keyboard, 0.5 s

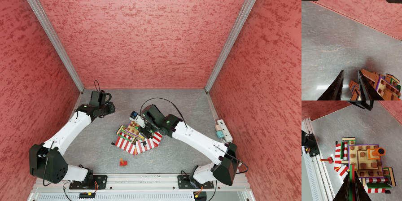R -52 674 345, -58 77 27, 43 1 90, 7. L -243 698 503, 16 76 63, 94 -31 14, 32. Camera 893, 1 77 63, 100 -1 0

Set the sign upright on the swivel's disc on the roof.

R> f3 x7
